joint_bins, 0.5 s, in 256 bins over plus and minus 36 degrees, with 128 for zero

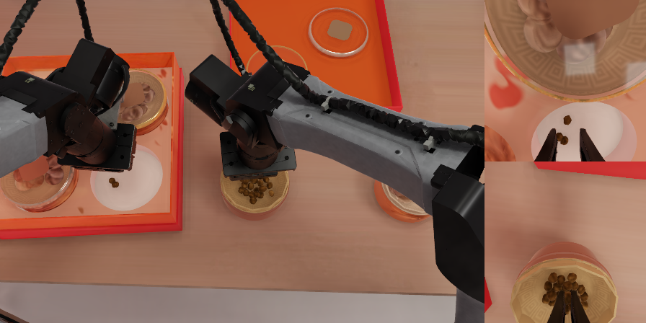R joints 49 115 89 -60 4 42, 269 -20 60, 11 0 -99, 11 -99 1, 8. L joints -23 89 58 -48 -3 -18, 284 198 67, 20 -3 -98, -9 -100 2, 24. Camera -4 0 725, 39 0 -92, 0 -100 0

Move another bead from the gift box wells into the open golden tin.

113 103 123 109 127 117 49 128 144 129 128 129 128 69
